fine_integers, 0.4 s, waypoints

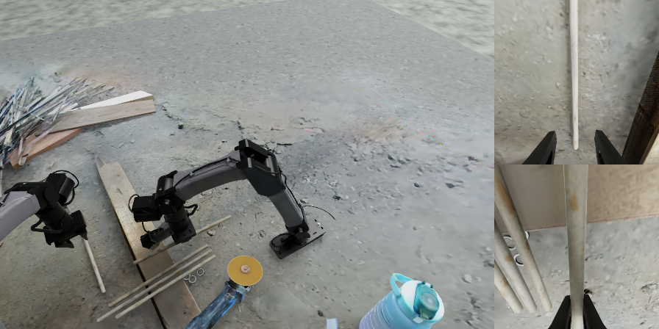R 161 -62 97, 1 -1 -100, 100 -2 1, 12. L 318 229 105, -1 0 -100, 9 -100 0, 40. Camera -294 -22 902, 58 -34 -74, -51 -86 0
16107,-6156,9683,22338,21883,-39,1246,31776,22856,10486,31371,1458,-230,3956

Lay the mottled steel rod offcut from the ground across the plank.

13683,2248,11650,21749,22744,351,0,31631,23034,10486,31420,1491,-333,4026
